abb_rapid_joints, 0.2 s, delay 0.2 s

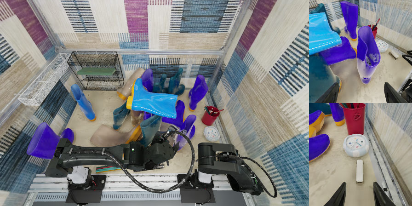R joints -103 77 29 -53 -64 -101, 116 -475 88, 89 -12 -45, -14 -99 -1, 44. L joints -88 97 88 -27 -42 -23, 133 -154 286, 69 -58 -44, -65 -76 -4, 70. Camera -133 -68 868, 64 -1 -77, -1 -100 1
T_ROB_R: MoveAbsJ [-103.1,76.6,28.8,-53.5,-64.0,-101.5], vmax, fine, tool0;
T_ROB_R: g_MoveTo 44.4;
T_ROB_L: MoveAbsJ [-88.1,96.8,88.3,-27.1,-42.5,-22.9], vmax, fine, tool0;
T_ROB_L: g_MoveTo 69.5;

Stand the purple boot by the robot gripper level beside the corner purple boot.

T_ROB_R: g_MoveTo 45.0;
T_ROB_L: MoveAbsJ [-89.1,100.5,91.8,-21.9,-46.8,-21.8], vmax, fine, tool0;
T_ROB_L: g_MoveTo 69.1;
